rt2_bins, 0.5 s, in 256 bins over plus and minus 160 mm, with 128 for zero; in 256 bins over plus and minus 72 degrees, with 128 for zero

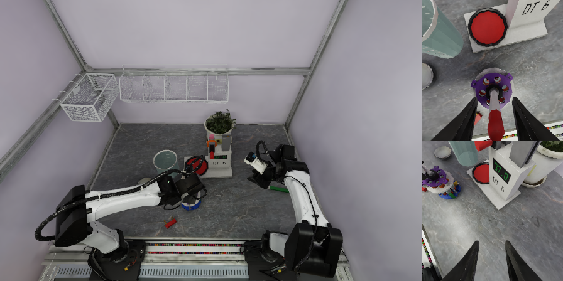R 270 -248 171, 38 53 -76, 82 -58 1, 43. L 209 35 125, 46 -10 -88, -20 -98 1, 55. Camera -132 -64 886, 64 0 -77, 0 -100 0

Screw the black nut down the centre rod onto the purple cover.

0 128 128 128 128 128 128 136 128 128 128 128 128 128 102
